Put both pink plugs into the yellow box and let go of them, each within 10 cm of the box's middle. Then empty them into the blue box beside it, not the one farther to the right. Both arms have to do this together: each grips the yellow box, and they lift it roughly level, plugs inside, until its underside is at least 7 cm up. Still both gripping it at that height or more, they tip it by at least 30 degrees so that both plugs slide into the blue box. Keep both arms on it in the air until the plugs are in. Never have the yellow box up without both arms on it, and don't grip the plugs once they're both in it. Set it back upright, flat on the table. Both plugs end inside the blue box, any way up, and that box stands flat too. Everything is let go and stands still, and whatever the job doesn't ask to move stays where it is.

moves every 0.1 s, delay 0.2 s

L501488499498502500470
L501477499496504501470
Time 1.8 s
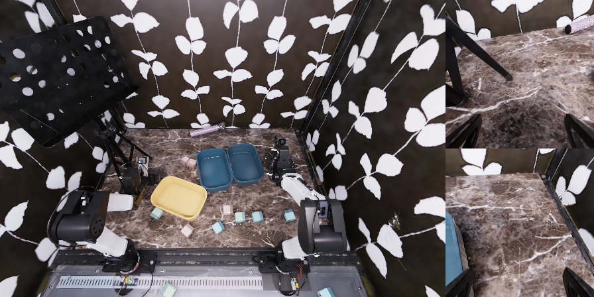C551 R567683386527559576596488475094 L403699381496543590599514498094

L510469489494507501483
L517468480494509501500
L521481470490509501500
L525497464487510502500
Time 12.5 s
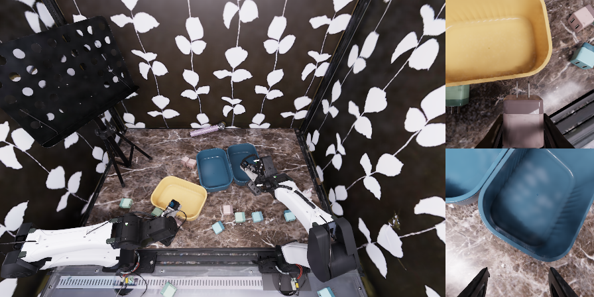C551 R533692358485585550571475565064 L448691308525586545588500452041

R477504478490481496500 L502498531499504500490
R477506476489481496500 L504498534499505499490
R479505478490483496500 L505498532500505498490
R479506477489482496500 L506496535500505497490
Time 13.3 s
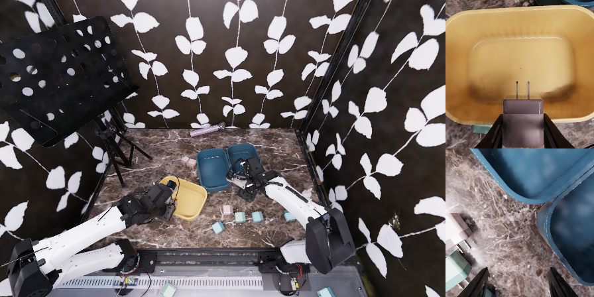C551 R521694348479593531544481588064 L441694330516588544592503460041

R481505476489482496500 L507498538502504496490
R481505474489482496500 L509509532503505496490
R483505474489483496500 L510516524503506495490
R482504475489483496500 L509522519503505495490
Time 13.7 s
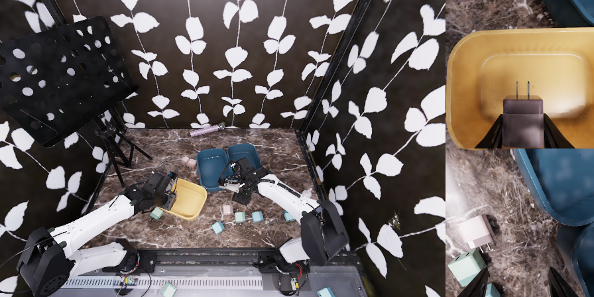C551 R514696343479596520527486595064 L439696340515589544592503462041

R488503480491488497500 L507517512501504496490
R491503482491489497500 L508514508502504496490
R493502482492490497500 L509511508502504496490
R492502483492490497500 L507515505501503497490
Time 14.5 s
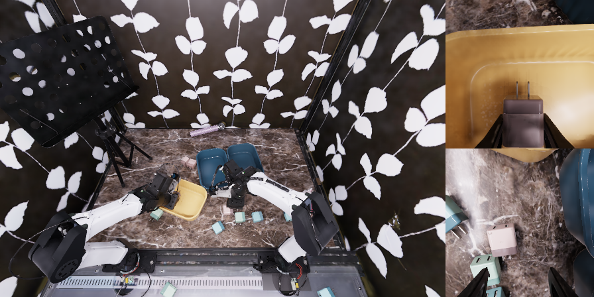C551 R507698337481598508506493600064 L440707345518588545592502460041

R495501485493494498500 L506509503500503498490
R496501486493494498500 L505510502500503498490
R497501487494495498500 L505508501500502498490
R499501488494496498500 L505505502500502498490
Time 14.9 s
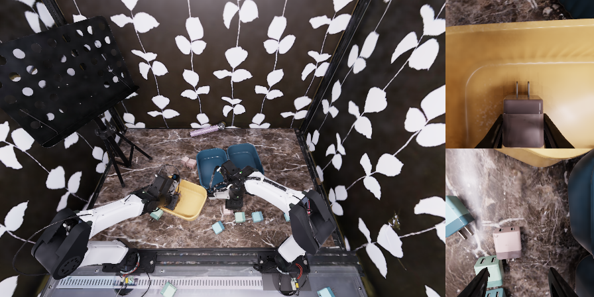C551 R505698335482598505502495600064 L440710346518587546592502460041

R500500489494497499500 L505502502500502498490
R500500490495497499500 L505502501499502498490
R500500490495497499500 L505502500499502498490
R500500491495497499500 L504502500499502498490
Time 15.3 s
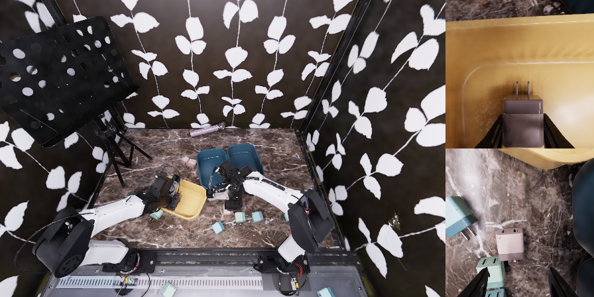C551 R505698334482598504500496600064 L440711346518587546592502460041

R500500492495498499500 L504502500
R500500494497499499500 L503501500
R500500496
R500500497
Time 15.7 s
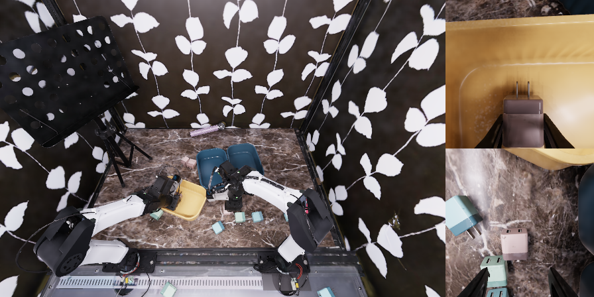C551 R504698333483598501499499600064 L441711346520587546591501459041

hold
hold
hold
L499500500500500500516
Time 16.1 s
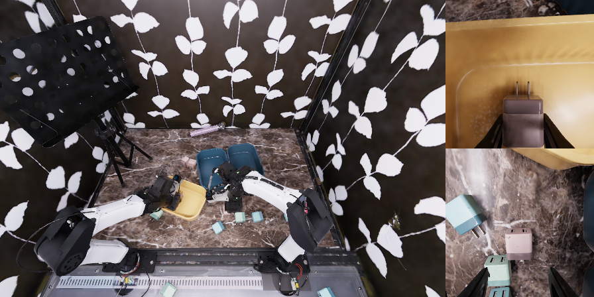C551 R504698332483599499498500600064 L442711346521587545591500458041

L499500500500500500516
L499500500500500500512
hold
hold
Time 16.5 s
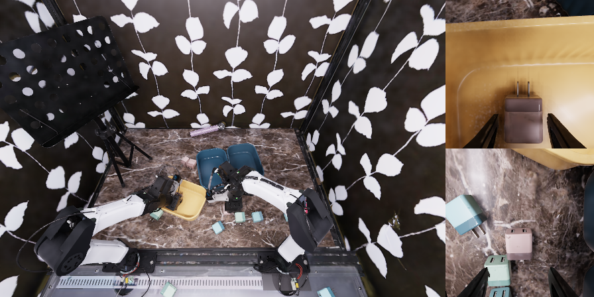C551 R504698332483599499498500600064 L441711346521587546591500458055

hold
R500504501 L500488499
R500507501500500500500 L500476499
R500512501 L498462500498500501500
R500517500500499500500 L497450503496500502500
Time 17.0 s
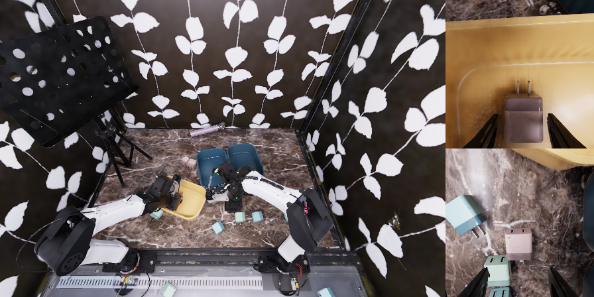C551 R504698332483599499498500600064 L441711346520587545591500458055

R501520499 L493451500494501503500
R500521499 L478465494488501506500
R499520500 L464477488484502507500
R498519501500498500500 L458484487483502508500
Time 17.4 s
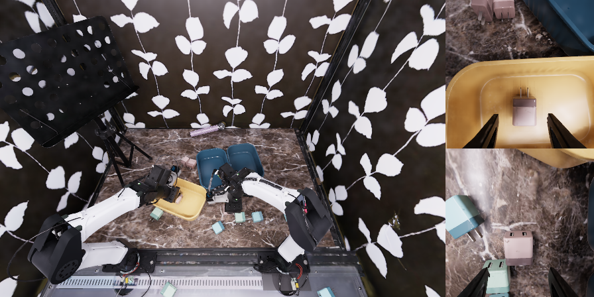C551 R504702332483599500498500600064 L441696349520587545591500459055

R498519501 L458488487482504508500
R499519501 L460492486481506507500
R499519500 L462494487482506506500
R500515499 L474495487486506505500
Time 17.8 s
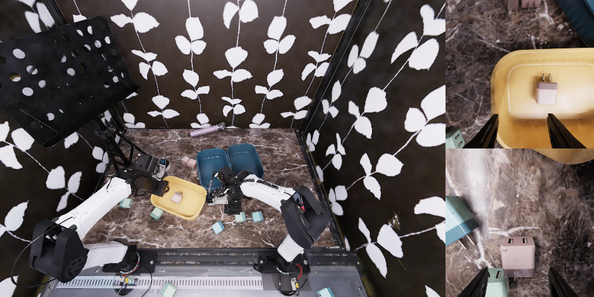C551 R504706332483599500497500600064 L427690350513593534592501461055

R500513499 L480495488488506504500
R500512499 L484494490490505503500
R500512499 L482494493491503502500
R500512499 L484493494492503502500
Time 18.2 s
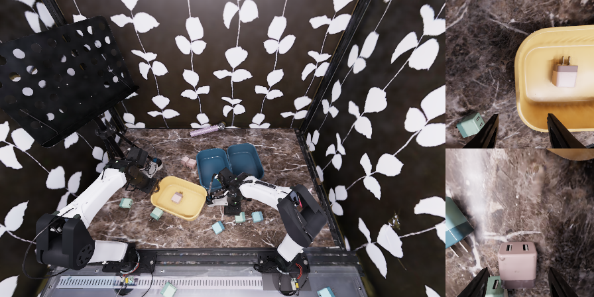C551 R504709332483598500497499600064 L417689348509597522591501459055

R501511498 L488494494493503501500
R501510498 L491494494493503501500
R502510498 L492495494494502501500
R501510498498498499500 L493495495494502501500
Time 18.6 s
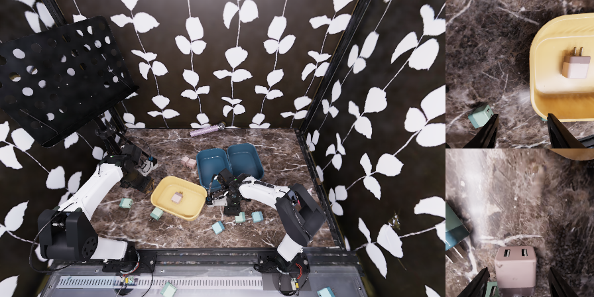C551 R503711332482598500497499600064 L412688348507598516591501458055

R502510498 L492495495495502501500
R502510497 L492495496495501501500
R502507498 L495495496496501501500
R502507497 L498495496497501500500
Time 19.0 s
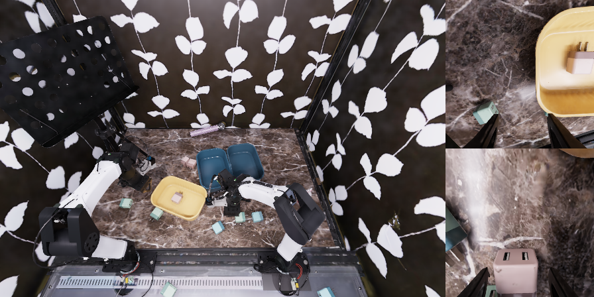C551 R503712332483599500497500600064 L409688348506599513590500457055

R502507497 L500496496
R502507497 L500496497
R502505498 L500496497
R501503499 L500496497
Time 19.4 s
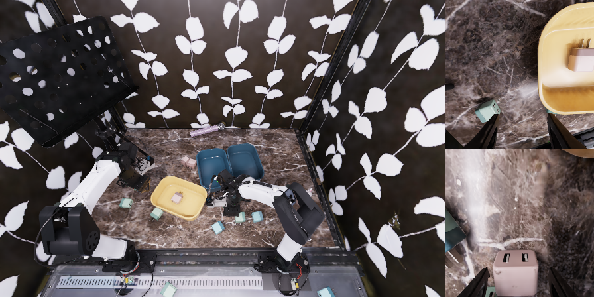C551 R503713332483599500496500600064 L408688348506599512590500456055

L500497497
L500498498
hold
hold
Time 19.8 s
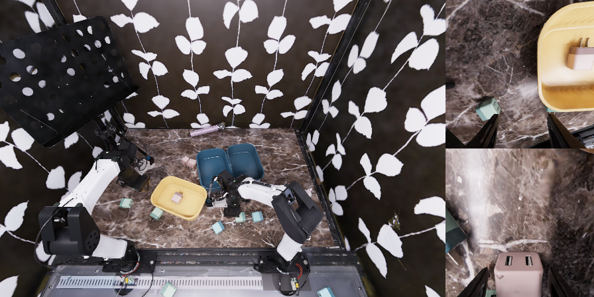C551 R503714332483599498495501600064 L408687347506599511590500456055

hold
hold
R500500500500500500464
R500500500500500500464
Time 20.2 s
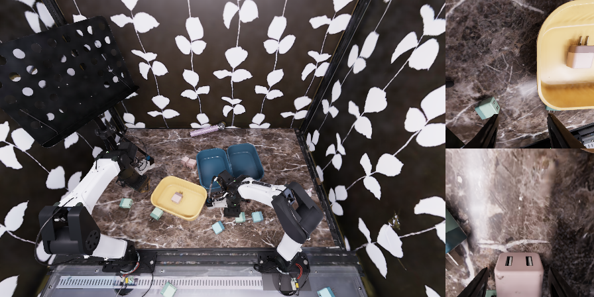C551 R503714332483599498495501600064 L408687347506599510590499456055

R500500500500500500480
R500500500500500500487
R500500500500500500487
R500500500500500500487
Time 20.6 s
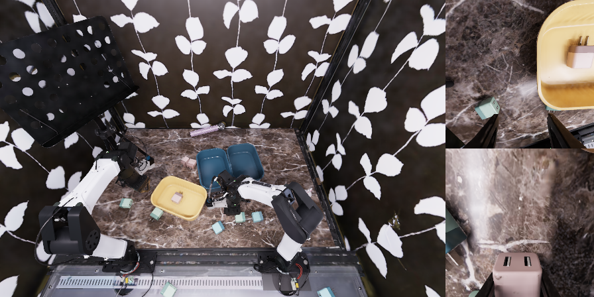C551 R503714332483599498495501600041 L408686347506599510590499456055

R500487500500503500490
R500474500500506500490
R495452501500512500490
R489432503502517501490
R476437505503518501490
R470454501501517499490
R468473499499517497490
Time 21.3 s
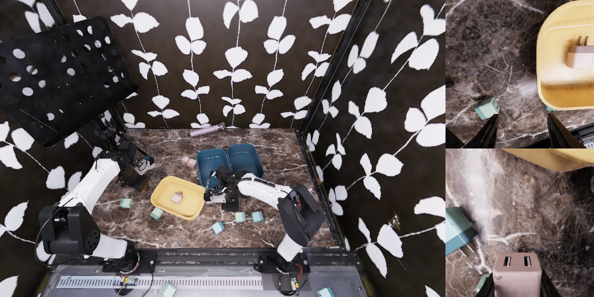C551 R500702333481598500503501600041 L408686347506599510590499456055

R481487499498514495490
R479490503499514496490
R474488505501515497490
R462485508502515498490
